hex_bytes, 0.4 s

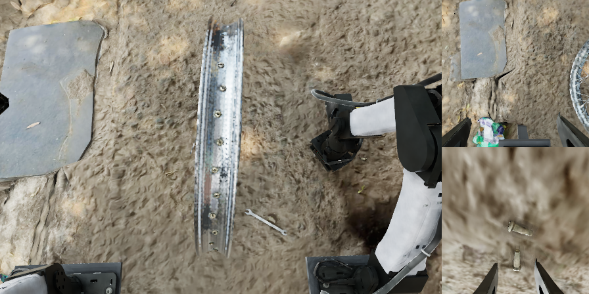R 296 852 263, 0 100 -2, 52 -2 -85, 38. L -362 407 210, 0 88 47, 100 -1 2, 92. Camera 870, 1 94 33, 100 -1 0

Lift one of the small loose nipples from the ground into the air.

7FC8088107FA7F97F3B36800800800800800800000
